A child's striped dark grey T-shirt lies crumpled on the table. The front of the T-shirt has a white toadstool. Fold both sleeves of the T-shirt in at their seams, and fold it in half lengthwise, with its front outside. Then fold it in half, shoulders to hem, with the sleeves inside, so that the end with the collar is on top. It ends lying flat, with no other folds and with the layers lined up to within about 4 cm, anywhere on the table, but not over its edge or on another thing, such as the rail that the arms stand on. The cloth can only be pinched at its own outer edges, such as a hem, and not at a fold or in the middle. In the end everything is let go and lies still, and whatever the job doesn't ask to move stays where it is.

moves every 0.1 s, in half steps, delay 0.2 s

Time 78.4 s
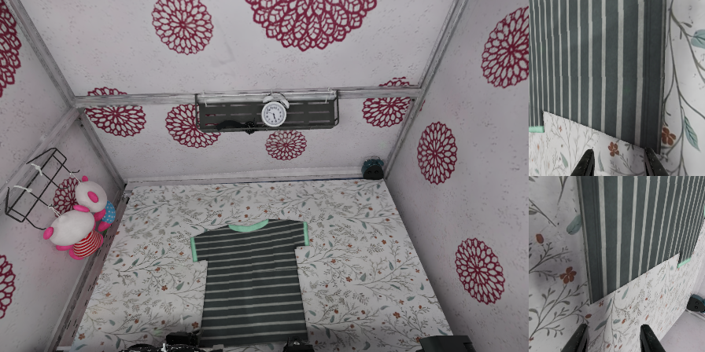C547 R518699298502574567507433574040 L451707300528575560518557420039

R504510549485526517500 L503488536483474487500
R495514550485522519500 L509482537484474483500
R491514558484524523500 L510478544484470481500
R492512549486520521500 L508478541488474482500
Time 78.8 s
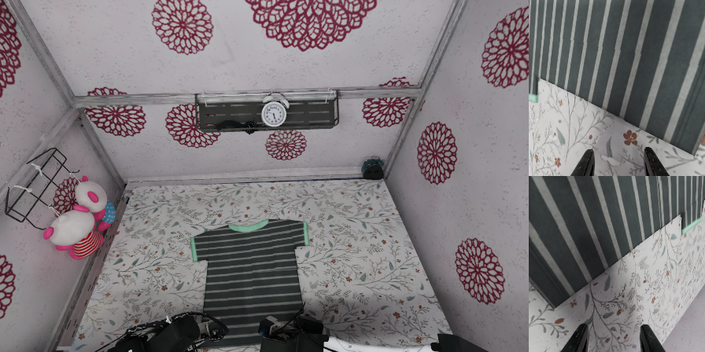C547 R523699307510577563525437574040 L448708306518581556532549419039

R488512557486522523500 L507480547488472482500
R482510562485522525500 L504482549486468484500
R481506557488520524500 L505484545487472486500
R475500566489522528500 L505484547487470484500
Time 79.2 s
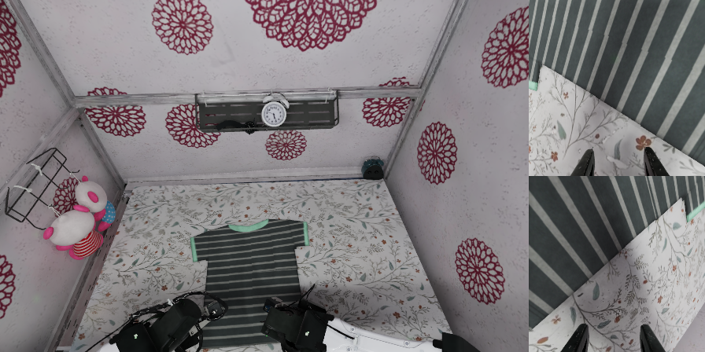C547 R528702318517582554545444570040 L446707314511584553550541424039

R472498571490524531500 L500488548486468484500
R472498561491520527500 L502490542487472486500
R476498568493524527500 L501490544485470486500
R477498573491524529500 L497492545483468485500
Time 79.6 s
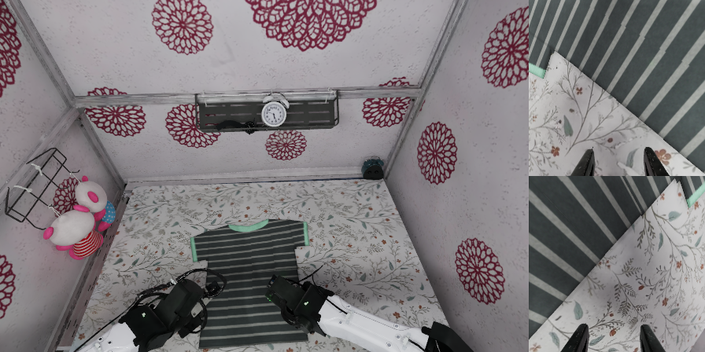C547 R530703326519586548559451565040 L444706321506587549563535431039

R477496566493522527500 L496492538485472488500
R481496574495526530500 L495494542482468489500
R481498576492528531500 L494496542480466489500
R477498566495524528500 L493498537482470489500
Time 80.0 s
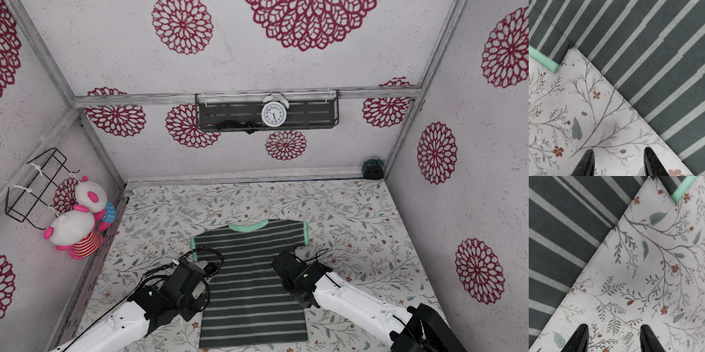C547 R531704335519589542570458558040 L443705327503589545574528439039

R485500575493530529500 L490498539482468489500
R488502573493532529500 L488500538480466489500
R482500563493526527500 L492500533482472491500
R491504568491530527500 L491500537480468489500
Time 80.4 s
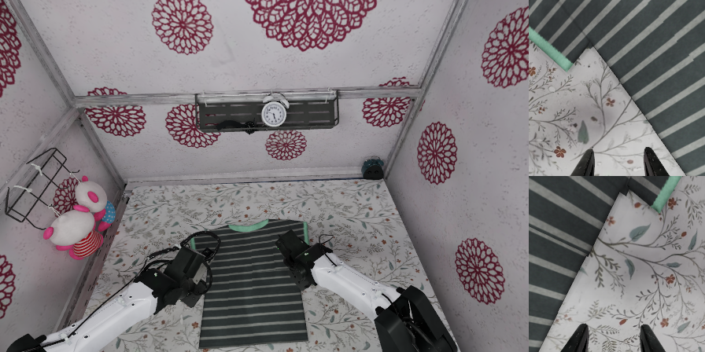C547 R532705347516592536583468545040 L441705336499592538586520454039

R490506570489532528500 L489502534478466490500
R488506563492526525500 L492502531480470491500
R493510566491530527500 L489504534480466491500
R495512567489534526500 L486508531476464490500
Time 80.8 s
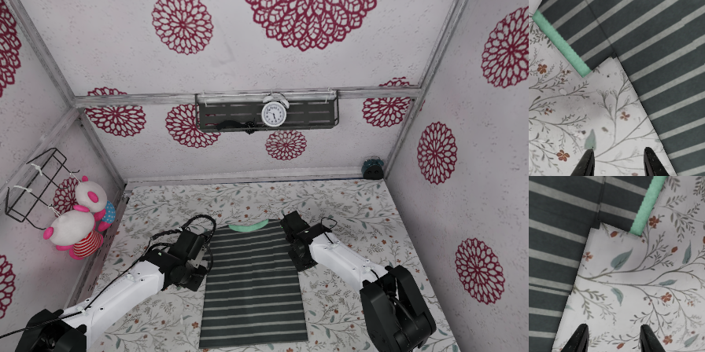C547 R534706357514594530592477532040 L440705343497595531593514467039

R489510561490528524500 L489506528480468491500
R495512569490532524500 L486510531478466490500
R496514565487534526500 L484514529476464490500
R491510558490528524500 L489512528478470490500
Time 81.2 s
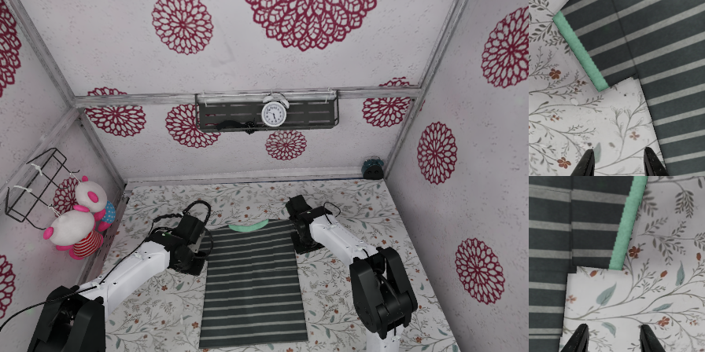C547 R535708367511596524597485517040 L438705350496597524598509483039

R496514555490530524500 L486516531476464490500
R496514548488528524500 L484516529474462489500
R490510541491522520500 L488514524478468490500
R490512531494518517500 L486516521477468492500
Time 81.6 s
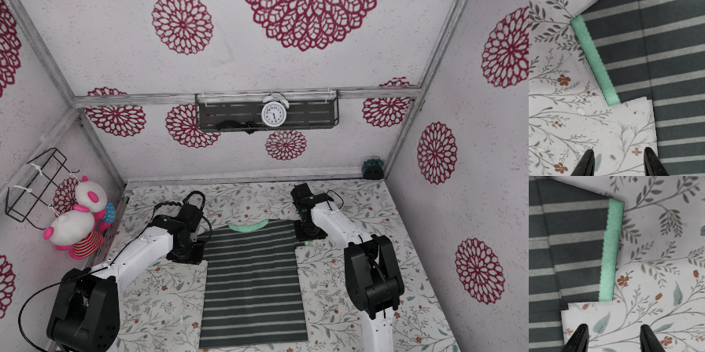C547 R536709376506598520600493503040 L436707358496599517600504500039

R490510514492512515500 L486516513475470492500
R489508518495510513500 L491514520475470492500
R489506518497508512500 L490514508479476493500
R491506512498506510500 L490514499479480493500
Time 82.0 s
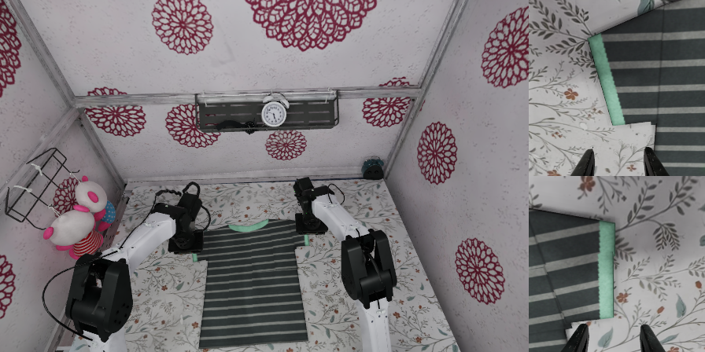C547 R536710379504598517600496497040 L434708364497599511599501514039

R489506510498504510500 L491512496481482493500
R487506511499502510500 L493512504481482493500
R489506512499502510500 L490514506483484496500
R489506512500500508500 L492514500483486496500
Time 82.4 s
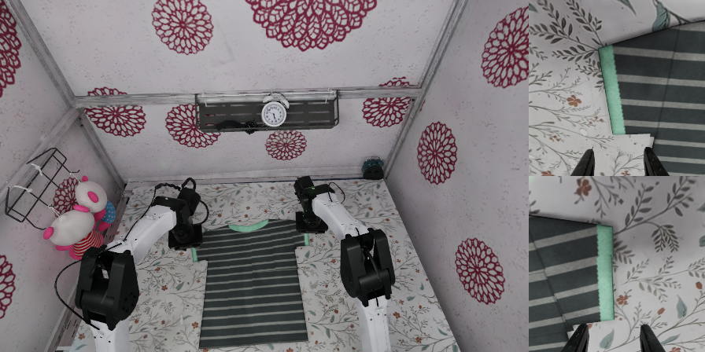C547 R536710379504599516600497495040 L433708366499600507597500523039

R491506510500500506500 L492516498483486496500
R494502507 L492514500483486496500
R495500505 L492514498484488496500
R497498505 L494514492484492496500
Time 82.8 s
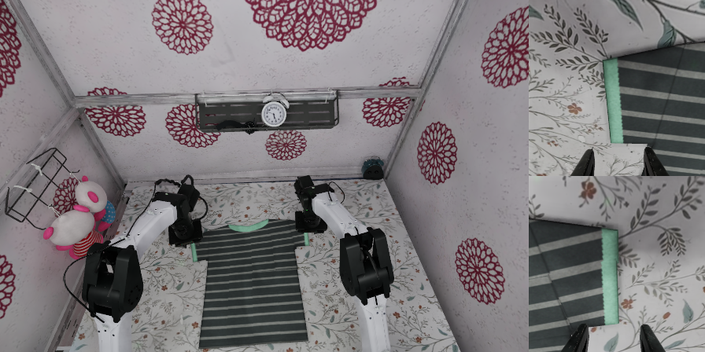C547 R535711379501599515600500495040 L433709369499600504596499529040

R499498506 L495512488486496497500
R499500504 L497510489488498497500
L497510489488498497500
L497512489488498497500
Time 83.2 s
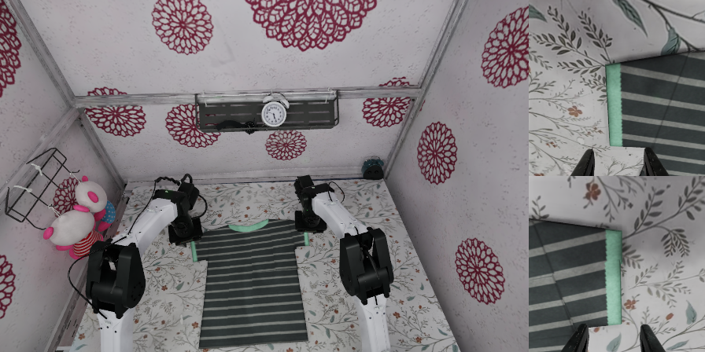C547 R535711380501599516600500495040 L432709369500600503595499530040

L496510491490498498500
L496508493494498499500
L499502496
hold
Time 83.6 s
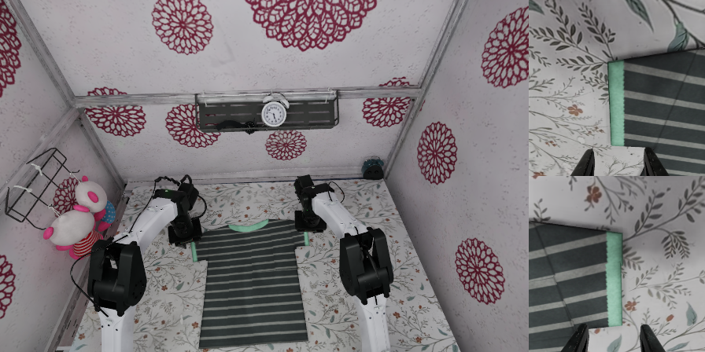C547 R535711380500599516600500495040 L432710368501600498595500531039

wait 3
R501514502 L501512504
R501526504 L500524506
R500534506 L500532508
R501536502 L499538506
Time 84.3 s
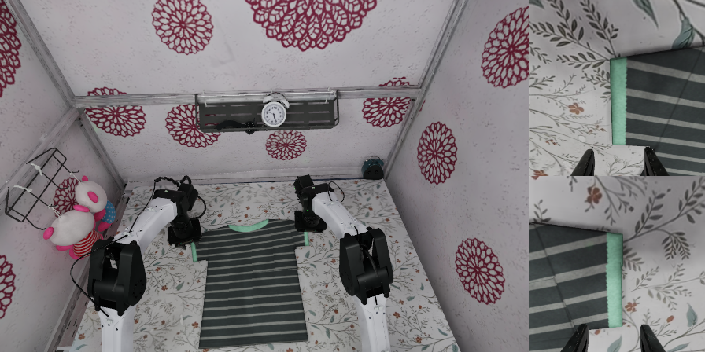C547 R535711381500599517600501495040 L432710368501600498595499532040

R502534499 L500540502
R503530497 L498538501
R503528497 L498534501
R503530495 L498532501
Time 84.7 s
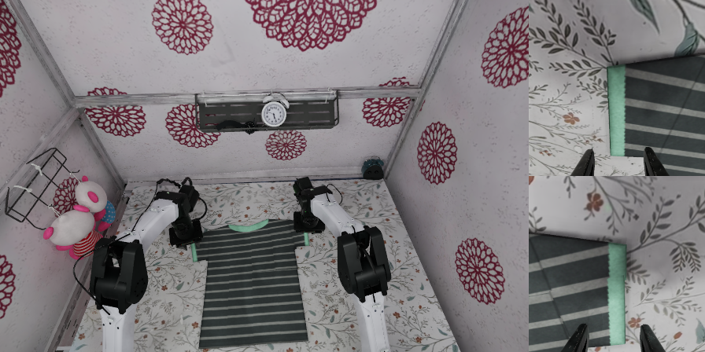C547 R534715382500599517600501495040 L432714369501600498595499532040

R504530493 L498532501
R504524493 L498528500
R504518493 L496522499
R504512493 L497518497
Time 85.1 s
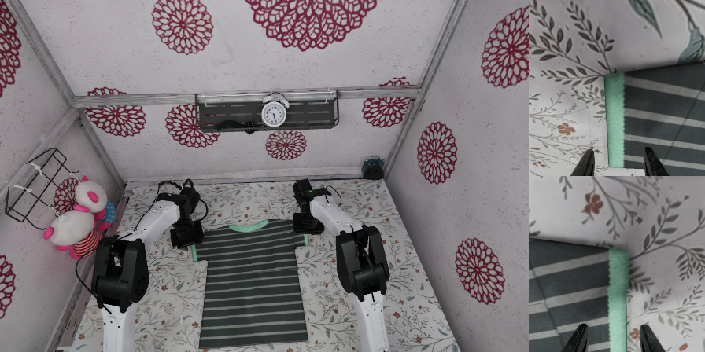C547 R534718383500599517600501495040 L432717370501600499595499532040

R504510491 L497516495
R504510491 L497516495
R504510491 L497516495
R504510491 L497512495
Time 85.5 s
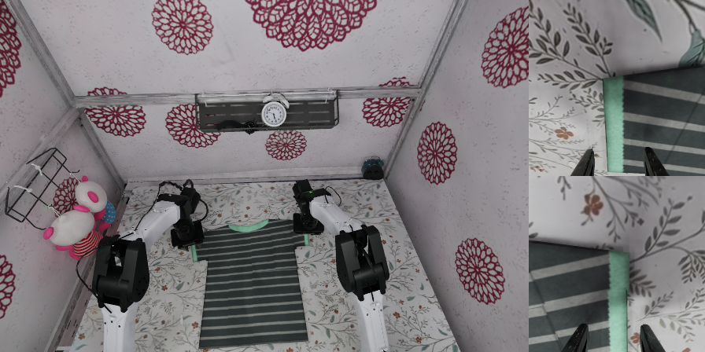C547 R534718383500599517600501495040 L432718370501600499595499532040

R504506493 L497508497
R503504497 L498504500
hold
hold
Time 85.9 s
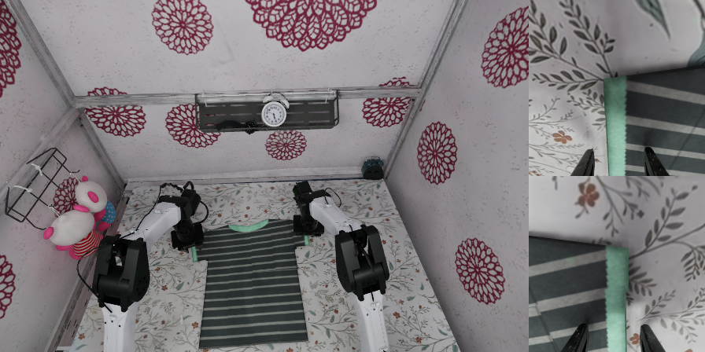C547 R535719382500599516600500495040 L432719369501600498595499532040

hold
hold
R500500498500500500460 L498500500500500500460
R502500499500500500460 L498500500500500500460
R505500495498500500482 L500500500500500500482
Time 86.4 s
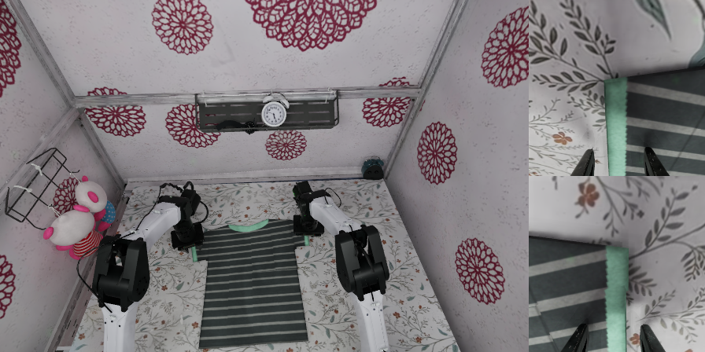C547 R535719382501599517600500495015 L432719369501600498595499532015

R498500493498500501490 L500500500500502500489
R498500493498500501490 L500500500500502500489
R498500493498500501490 L500500500500502500489
R497500495
R497500495
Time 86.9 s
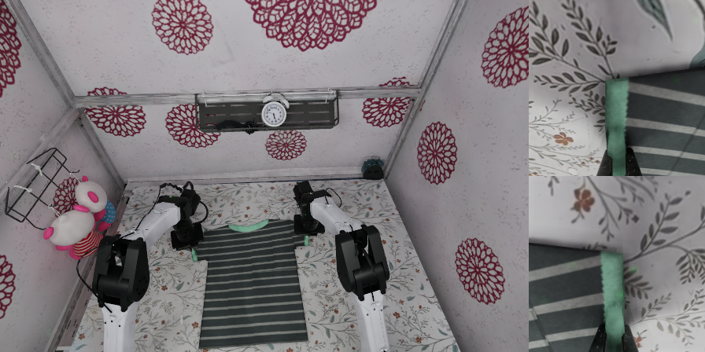C547 R535720382501599517600500494011 L432719369501600498595499532011

R497500495
R497500495
R497500495
R499500496
R499500496
R499500496
hold
R495472497507498496490 L506472501505502505490
R490446498518494494490 L512446501512504511490
R466408495528486487490 L537408507518510519490
R437370505537478483490 L563370514525516525490
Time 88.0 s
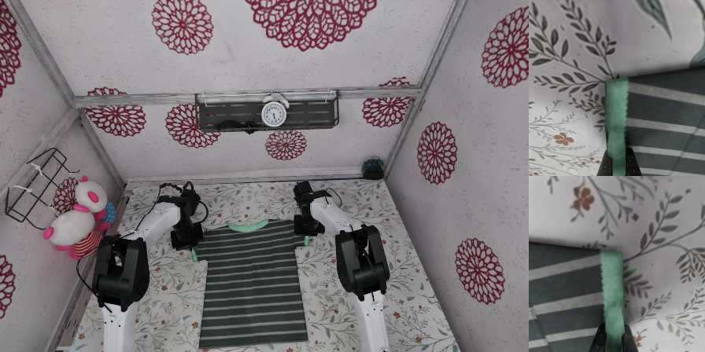C547 R536719380502599516600499495011 L431719369500600498595501531011

R413372519539474483490 L587370522524520520490
R402394520533472486490 L594394520520520511490
R402426518525474490490 L587434508509518506490
R432452516519482490490 L554472497498510508490
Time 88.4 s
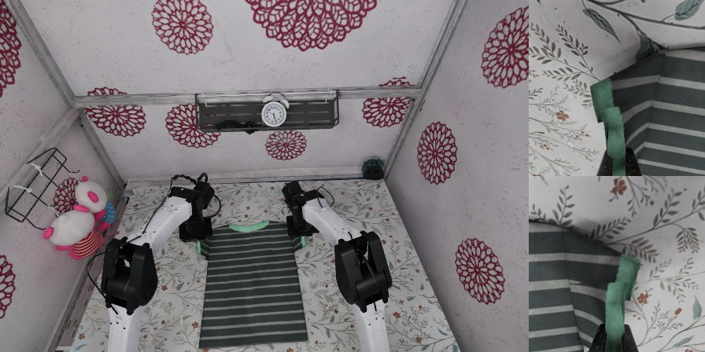C547 R525707378508596526599491506011 L444703374491599511598507520011

R456484518513488489490 L534508494493506502490
R470504521509490490490 L520518493492504498490
R473512526508490492490 L521514497498504493490
R473508526510492494490 L527512499498506491490
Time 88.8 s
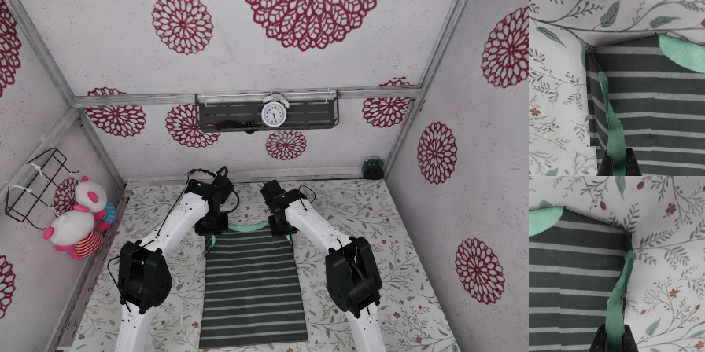C547 R516703376508595529598487515011 L452703374490599510599509513011

R469502525511492497490 L529516501499508489490
R471500524511492497490 L526514503500508492490
R475504525511494499490 L522516503501506490490
R477508525508494500490 L522516503501506490490
